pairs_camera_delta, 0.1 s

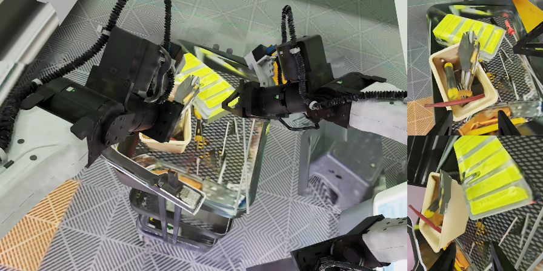R 65 -65 627, -69 2 73, 72 6 69, 41. L -73 -45 531, 24 -9 97, 88 43 -18, 52. Camera 639, 13 -46 -88

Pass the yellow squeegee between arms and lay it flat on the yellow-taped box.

R: position x=+25 y=-40 z=-19 rotation rx=+8.8 ry=+3.9 rz=+2.7 grip=+8 | L: position x=+19 y=-2 z=+8 rotation rx=+2.4 ry=+8.1 rz=+7.3 grip=+1
